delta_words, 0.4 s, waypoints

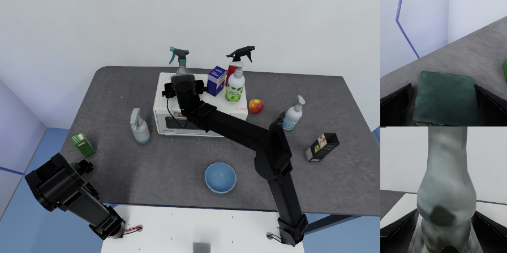R -25 614 638, -14 22 97, 99 0 14, 68. L -490 836 341, -66 48 58, 66 0 75, 79. Camera 845, 0 83 56, 100 -1 0

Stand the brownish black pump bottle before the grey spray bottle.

R right 1 near 7 tipaway 0 open 1 L right 5 up 2 away 1 cw 1 open 1
